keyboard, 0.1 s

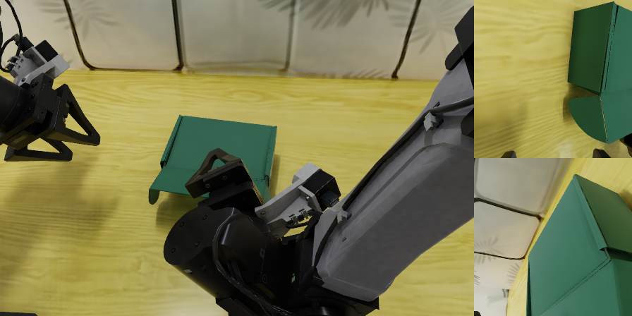R -4 429 341, -13 24 96, 40 90 -17, 90. L -207 404 385, 58 80 16, 82 -58 -6, 52. Camera 514, 0 75 67, 100 0 0

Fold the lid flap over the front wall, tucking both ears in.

R> r1 s9 k2 q2 l1 x1
